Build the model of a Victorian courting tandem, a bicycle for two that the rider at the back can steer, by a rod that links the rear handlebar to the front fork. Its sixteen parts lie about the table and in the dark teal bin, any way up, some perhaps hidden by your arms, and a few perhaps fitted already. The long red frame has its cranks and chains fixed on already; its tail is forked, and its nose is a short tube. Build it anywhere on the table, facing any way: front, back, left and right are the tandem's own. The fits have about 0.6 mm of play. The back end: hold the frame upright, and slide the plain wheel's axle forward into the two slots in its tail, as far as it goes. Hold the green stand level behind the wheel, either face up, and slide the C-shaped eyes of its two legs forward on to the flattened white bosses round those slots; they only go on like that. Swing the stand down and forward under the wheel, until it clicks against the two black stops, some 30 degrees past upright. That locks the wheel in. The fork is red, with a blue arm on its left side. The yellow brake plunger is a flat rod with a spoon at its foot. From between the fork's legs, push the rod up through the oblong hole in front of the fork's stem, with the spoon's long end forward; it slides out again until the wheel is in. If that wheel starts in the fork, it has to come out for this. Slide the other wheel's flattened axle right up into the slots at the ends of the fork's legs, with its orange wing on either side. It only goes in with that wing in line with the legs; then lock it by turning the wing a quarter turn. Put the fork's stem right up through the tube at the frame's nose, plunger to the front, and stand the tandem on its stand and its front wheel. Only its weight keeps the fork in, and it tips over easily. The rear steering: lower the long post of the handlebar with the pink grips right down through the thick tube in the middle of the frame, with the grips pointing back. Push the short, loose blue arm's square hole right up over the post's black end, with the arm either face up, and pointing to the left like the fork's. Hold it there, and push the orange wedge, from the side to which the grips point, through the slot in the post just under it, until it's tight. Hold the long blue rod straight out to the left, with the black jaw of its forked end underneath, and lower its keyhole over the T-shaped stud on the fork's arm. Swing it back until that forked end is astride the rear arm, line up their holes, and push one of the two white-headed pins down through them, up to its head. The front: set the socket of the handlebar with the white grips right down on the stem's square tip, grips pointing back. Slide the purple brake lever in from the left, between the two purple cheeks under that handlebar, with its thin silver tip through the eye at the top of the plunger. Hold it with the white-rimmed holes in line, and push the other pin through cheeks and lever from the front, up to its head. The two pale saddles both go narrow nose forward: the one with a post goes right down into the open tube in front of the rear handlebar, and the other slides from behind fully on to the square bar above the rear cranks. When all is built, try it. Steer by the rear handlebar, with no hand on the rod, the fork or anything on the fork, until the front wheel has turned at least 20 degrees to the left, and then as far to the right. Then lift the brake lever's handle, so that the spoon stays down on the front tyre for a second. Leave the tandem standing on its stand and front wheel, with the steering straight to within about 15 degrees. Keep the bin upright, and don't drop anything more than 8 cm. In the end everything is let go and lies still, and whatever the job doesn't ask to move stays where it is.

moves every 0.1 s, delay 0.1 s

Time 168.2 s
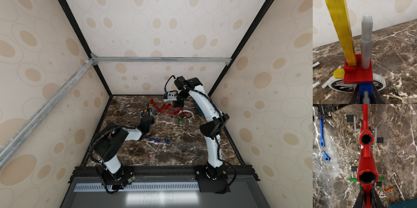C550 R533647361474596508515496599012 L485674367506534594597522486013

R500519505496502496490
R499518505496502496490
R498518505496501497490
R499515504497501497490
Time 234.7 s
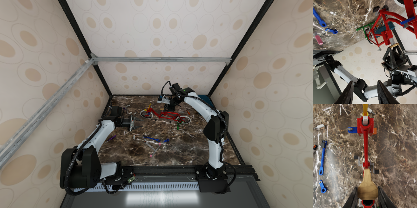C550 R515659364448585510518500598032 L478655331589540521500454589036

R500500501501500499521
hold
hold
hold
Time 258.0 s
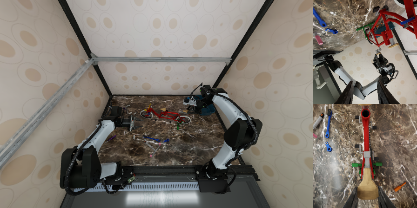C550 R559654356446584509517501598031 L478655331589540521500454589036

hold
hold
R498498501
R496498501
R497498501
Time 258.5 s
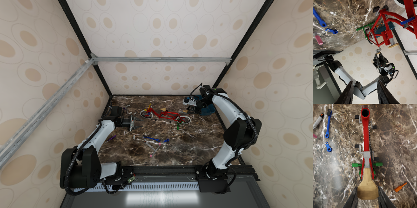C550 R559654356446584508518502598031 L478655331589540521500454589036

R498498501
R498498501
R498498501
R498499501
hold
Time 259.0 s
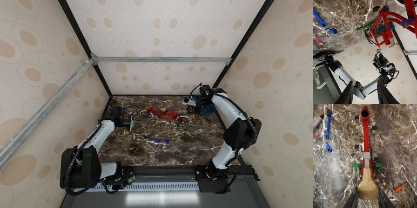C550 R558654357446584509518501598031 L478655331589540521500454589036

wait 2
R498500501
R495500501
R493500501
R491500501
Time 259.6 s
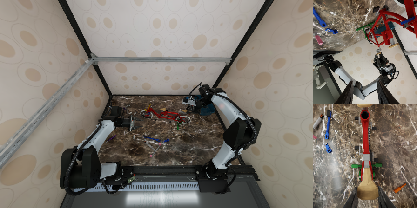C550 R558654357446584509517501598031 L478655331589540521500454589036

R491501502
R492501502
R493501502
R493501502
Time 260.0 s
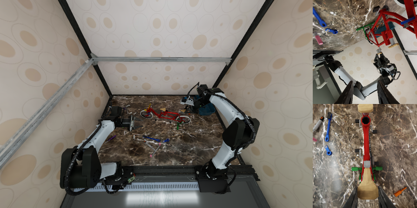C550 R554654357445583509517501599031 L478655331589540521500454589036

R493501502
R493501502
R496501501
hold
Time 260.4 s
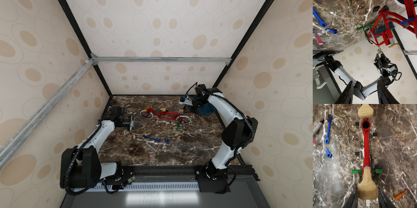C550 R552654358445583508517501599031 L478655331589540521500454589036

hold
hold
R500501500500500499524
R500501500500500499524
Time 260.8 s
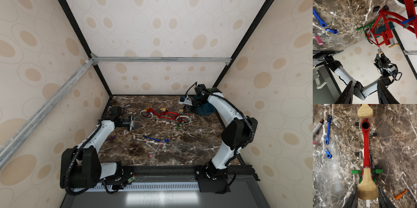C550 R552654358445583509517501598031 L478655331589540521500454589036

R500501500500500499522
hold
hold
hold
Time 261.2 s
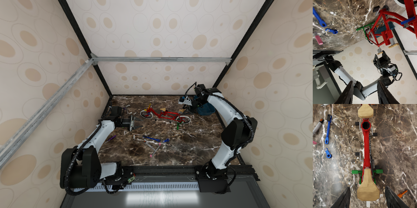C550 R551654358446584508517501599054 L478655331589540521500454589036

R503497500
R505494500
R507490499
R508489496
R512487495
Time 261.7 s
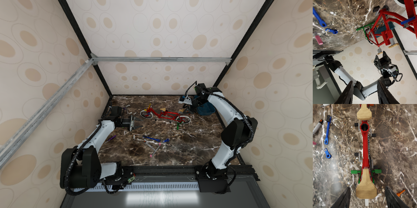C550 R552652358446584510517500598054 L478655331589540521500454589036

R514485494
R515482493
R515482492
R510489491498498500500
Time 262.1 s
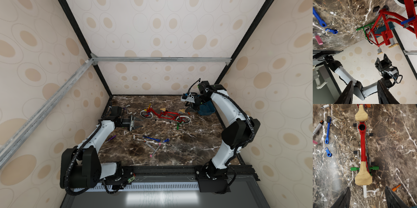C550 R556646359446584511519499598054 L478655331589540521500454589036

R506496491497498500500
R502501491497497500500
R501500493498498501500
R501500495
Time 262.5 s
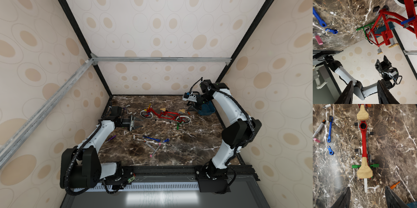C550 R557645358447584510518500598054 L478655331589540521500454589036

R501499496
R501499496
R501499497
R500499498
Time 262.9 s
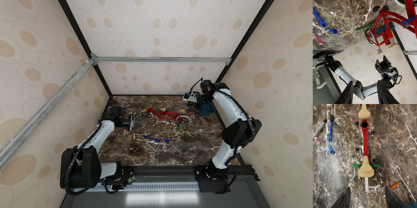C550 R558645357447584509518501598054 L478655331589540521500454589036

R499499498
R498499499
hold
hold
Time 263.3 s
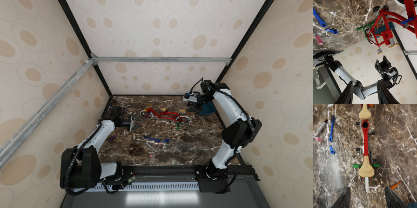C550 R557645357446584509517501599054 L478655331589540521500454589036

hold
hold
R494502495501497500500
R488503491503495500500
R480504485507492500500
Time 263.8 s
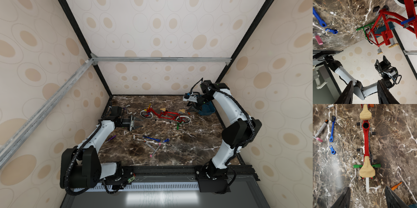C550 R557647356446584506516503599054 L478655331589540521500454589036

R473500482511489500500
R469497478516487501474
R468498478518486502474
R478499486515489502486
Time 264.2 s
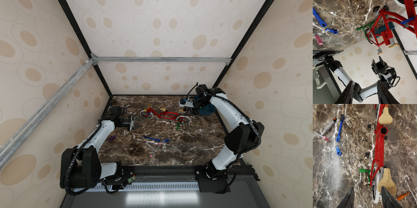C550 R548650346444583505504497600029 L478655331589540521500454589036

R478501488516489502500
R476505487517488502500
R477507483515488502500
R473506482517487503500
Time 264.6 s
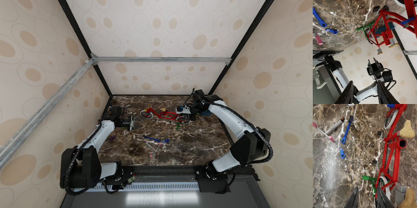C550 R542653339443582505493489599029 L478655331589540521500454589036

R474507484518487503500
R475509485517488503500
R474511486518488503500
R474513488519488503500
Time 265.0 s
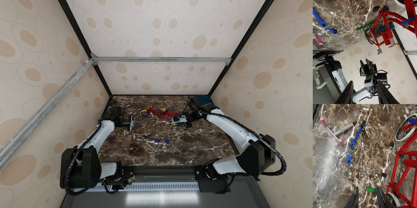C550 R534659329439579504477478595029 L478655331589540521500454589036

R475514488518489502500
R474514490519489503500
R473515491519489503500
R474515491519490503500
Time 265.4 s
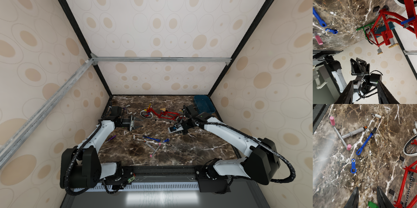C550 R527666320438578502466470589029 L478655331589540521500454589036

R472515490520490504500
R472514490520490504500
R471513490520490505500
R471512490520491506500
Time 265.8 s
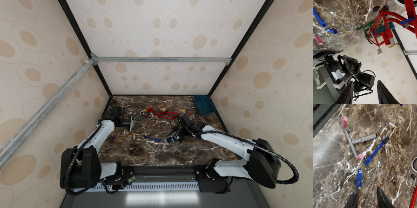C550 R520675311437577500453462580029 L478655331589540521500454589036

R472512489520491507500
R472512488519491507500
R473509487519492508500
R473509485518492509500
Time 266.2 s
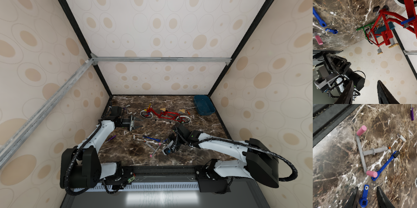C550 R514683300434575499443451566029 L478655331589540521500454589036

R477507490516494508500
R480505492515495508500
R481502495514497508500
R483502493513497508500
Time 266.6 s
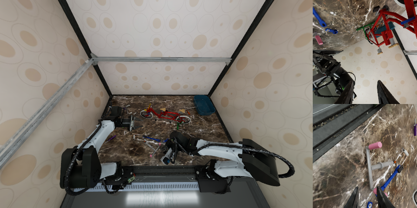C550 R510688293432573499439444556029 L478655331589540521500454589036

R486499499510499506500
R486499504509501506500
R485498506509501506500
R486501503508501506500
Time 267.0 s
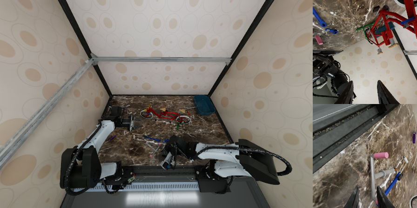C550 R508690289430571499438439550029 L478655331589540521500454589036

R488500503507501505500
R487498506506502505500
R486498509506503505500
R485499510506503504500
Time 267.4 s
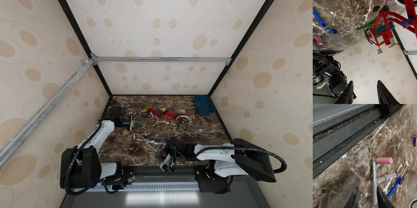C550 R506692287429570499438438548029 L478655331589540521500454589036

R484499509505503504500
R485496509505503505500
R486492510505503505500
R486489511505503506500
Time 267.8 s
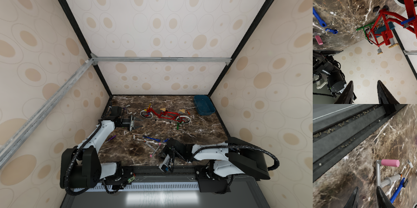C550 R506695287430571499437439547029 L478655331589540521500454589036

R487489510505503506500
R487489510505503505500
R488490510505503505500
R489491509504503504500
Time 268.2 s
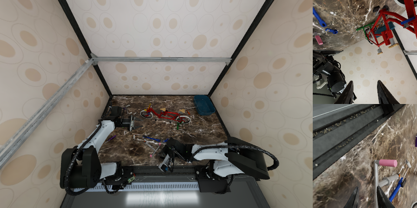C550 R505694288429570500438437547029 L478655331589540521500454589036

R491492507503503504500
R494494504502502503500
R497497502
hold
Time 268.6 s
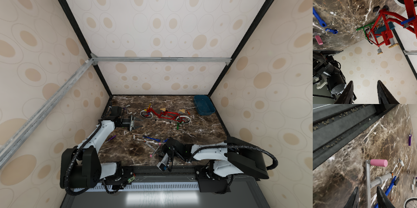C550 R502692290426568504441433546029 L478655331589540521500454589036

hold
hold
hold
R496505499499500499495
R491510500499500499495
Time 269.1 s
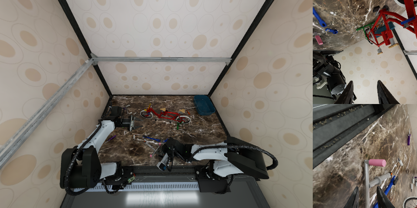C550 R502692290426567504442433546028 L478655331589540521500454589036

R487512500
R486510501
R488505501
R489502502
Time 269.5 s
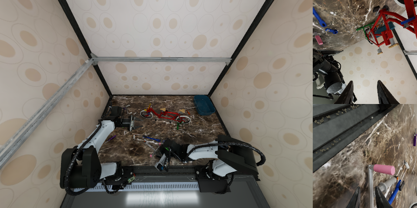C550 R499697290428569503440435547024 L478655331589540521500454589036

R491502501
R493503501
R493504501
R493504501
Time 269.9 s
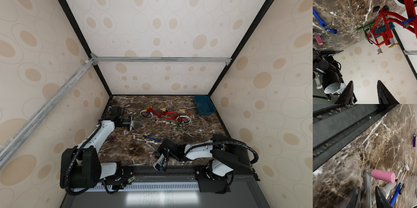C550 R496698290427569504441435547024 L478655331589540521500454589036

R493504501
R496502500
R498501500
hold
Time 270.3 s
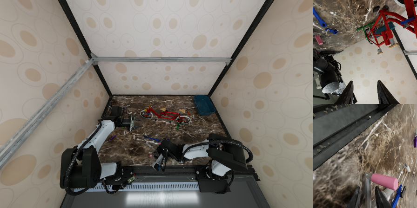C550 R495699290427568504441434547024 L478655331589540521500454589036

hold
hold
R500501499501500500476
R500501499500500500476
